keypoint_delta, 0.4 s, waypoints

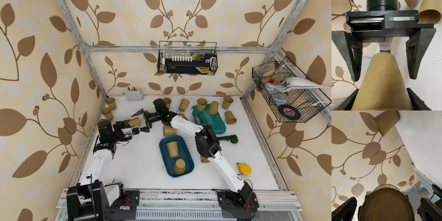R -183 727 490, -96 19 -22, 29 78 -56, 93. L -210 714 462, 39 44 81, 27 79 -56, 67. Camera 883, 0 78 63, 100 0 0

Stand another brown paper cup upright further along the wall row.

R554491486496533504522542519 L462491496444545462467581477
